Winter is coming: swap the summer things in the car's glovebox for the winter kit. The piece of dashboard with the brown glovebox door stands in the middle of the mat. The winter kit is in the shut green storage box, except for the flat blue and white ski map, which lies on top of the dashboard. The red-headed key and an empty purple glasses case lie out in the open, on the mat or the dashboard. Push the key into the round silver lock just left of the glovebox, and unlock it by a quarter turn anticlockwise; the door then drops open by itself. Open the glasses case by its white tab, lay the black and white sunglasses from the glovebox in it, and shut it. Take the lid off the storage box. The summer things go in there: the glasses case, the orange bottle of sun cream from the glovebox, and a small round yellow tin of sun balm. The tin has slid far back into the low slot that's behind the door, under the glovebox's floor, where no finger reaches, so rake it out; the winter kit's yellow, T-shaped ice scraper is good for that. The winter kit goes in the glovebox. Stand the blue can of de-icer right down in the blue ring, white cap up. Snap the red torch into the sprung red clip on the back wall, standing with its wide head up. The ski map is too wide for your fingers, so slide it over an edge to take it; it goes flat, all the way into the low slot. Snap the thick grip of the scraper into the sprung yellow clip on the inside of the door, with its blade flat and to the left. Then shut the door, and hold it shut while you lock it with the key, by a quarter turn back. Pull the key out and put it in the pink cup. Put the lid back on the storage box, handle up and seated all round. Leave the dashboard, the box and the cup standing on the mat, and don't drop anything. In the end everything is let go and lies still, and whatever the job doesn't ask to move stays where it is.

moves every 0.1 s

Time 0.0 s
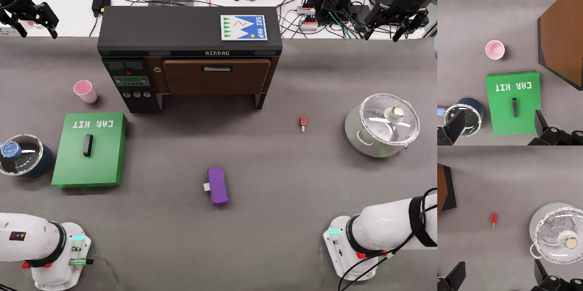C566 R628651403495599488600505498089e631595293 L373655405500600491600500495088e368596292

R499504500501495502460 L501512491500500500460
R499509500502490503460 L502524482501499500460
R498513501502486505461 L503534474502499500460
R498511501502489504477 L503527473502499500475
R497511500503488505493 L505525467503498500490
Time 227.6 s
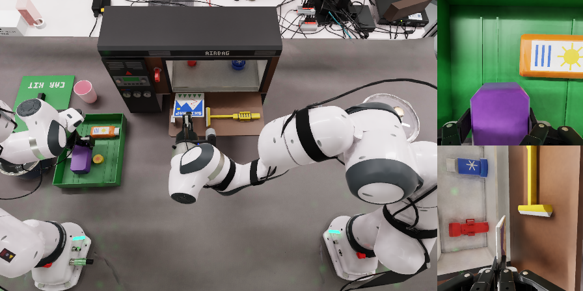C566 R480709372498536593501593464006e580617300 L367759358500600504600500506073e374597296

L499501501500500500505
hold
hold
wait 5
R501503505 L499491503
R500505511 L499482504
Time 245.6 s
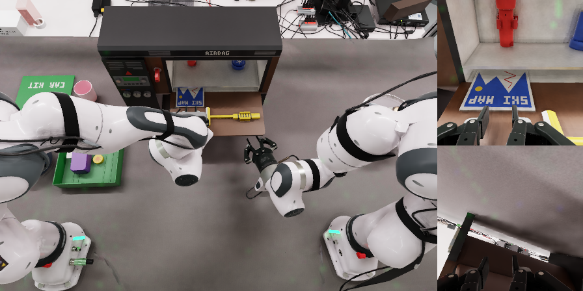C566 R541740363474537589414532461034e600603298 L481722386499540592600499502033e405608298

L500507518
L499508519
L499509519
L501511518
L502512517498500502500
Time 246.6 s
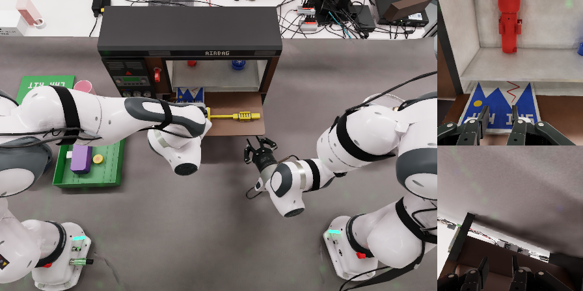C566 R541740363474538589414532461034e600603298 L480721394498540592600498503033e404609301

L506510516
L507509516
L507508516
L507508516
L506508516
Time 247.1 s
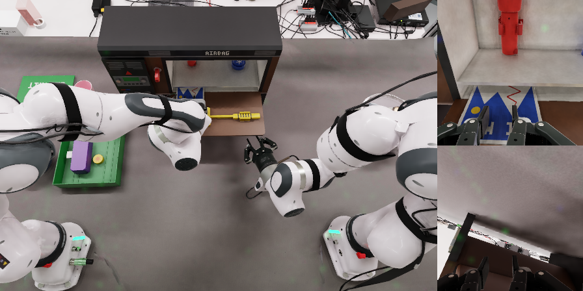C566 R542741363474538589414532461034e600603298 L479722397498540591600498503033e404610302

L506508516
L506508516500502502500
L507508517
L507509516
L507509516
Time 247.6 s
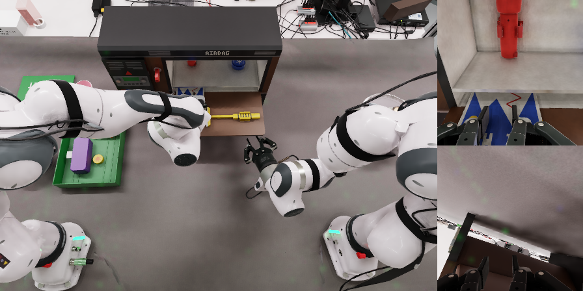C566 R541740363474538589414532461034e600603298 L479722402498540592600498503033e404611304

L507509516
L507508517500501502500
L506508517
L506508517501501502500
L506508516
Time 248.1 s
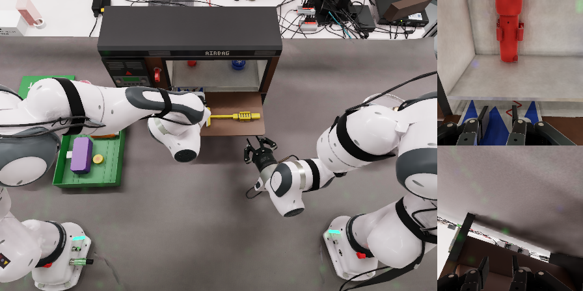C566 R541740363474538589414532461034e600603298 L479721405498539592600498503033e405613305

L507508516501501502500
L507508513
L507508514
L506508514501501502500
L506508513
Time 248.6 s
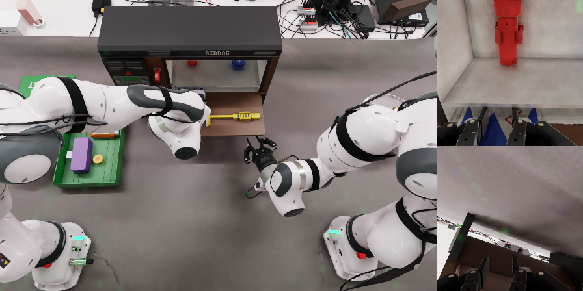C566 R541740363474538589414532461034e600603298 L479721408498537593600499502033e405614307

L506508513
L506508514501500502500
L506507513
L506507513
L506507513
L506507513
L506507513
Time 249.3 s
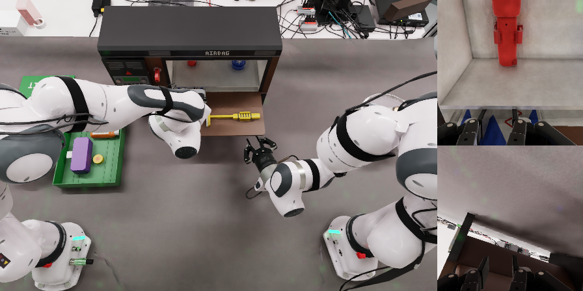C566 R541740363474538589414532461034e600603298 L480722409498537593600500502033e406614307

L506507512
L505507512
L505507511
L505507511
L503503504
L501498497
L500494488
L500489479
L502486466499500500500
L503484454
L501484445498499500500
